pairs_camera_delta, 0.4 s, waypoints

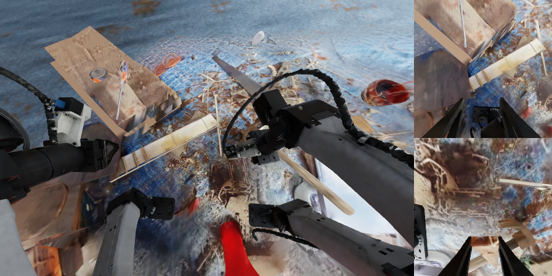R 154 55 482, -11 38 92, -18 -92 36, 43. L -268 24 364, 3 -15 99, 100 1 -3, 59. Camera 554, -3 -37 -93

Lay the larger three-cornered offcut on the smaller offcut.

R: position x=+153 y=+9 z=-56 rotation rx=+1.7 ry=+13.9 rz=+25.1 grip=-43 | L: position x=+0 y=+0 z=+0 rotation rx=+0.0 ry=+0.1 rz=+0.0 grip=+1
